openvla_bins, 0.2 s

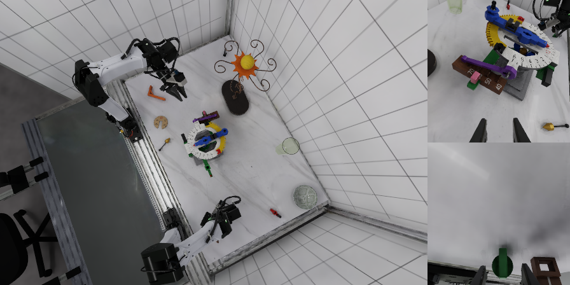R -17 414 885, -17 50 85, 89 46 -9, 34. L -143 -208 817, 56 73 39, -64 68 -36, 25. Camera 976, 0 -17 -98

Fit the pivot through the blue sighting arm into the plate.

126 129 130 128 127 130 86 128 128 128 128 128 128 63
